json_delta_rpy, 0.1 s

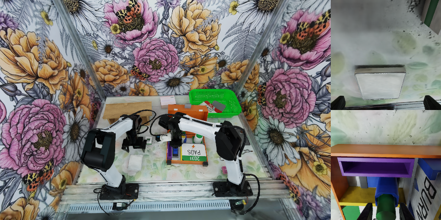R 236 -7 89, -3 -3 -100, 100 -5 -3, 33. L 213 235 64, -24 -4 -97, -3 -100 5, 94. Camera -155 65 881, 65 -2 -76, -2 -100 0

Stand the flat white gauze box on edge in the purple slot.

{"right": {"position": {"x": 2.8, "y": -1.2, "z": 13.3}, "rotation": {"roll": 0.7, "pitch": -0.5, "yaw": -0.6}, "grip": 0.36}, "left": {"position": {"x": -0.7, "y": -0.6, "z": 0.1}, "grip": 1.00}}
